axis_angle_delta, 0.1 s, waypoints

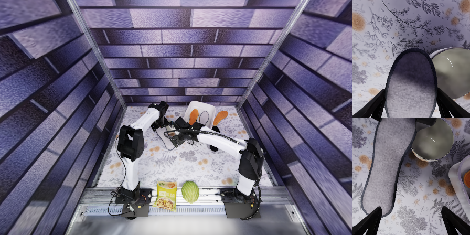R 309 44 134, 35 29 -89, 68 -73 3, 94. L 414 178 102, 15 7 -99, 48 -88 1, 80. Camera -56 59 798, 64 0 -77, -1 -100 0

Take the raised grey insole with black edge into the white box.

right position: -0.6 0.4 1.3; rotation: 0.84 -0.20 0.51 3.4; gripper: 9.4
left position: 0.8 -1.0 1.3; rotation: 0.07 -0.07 0.99 15.4; gripper: 7.6
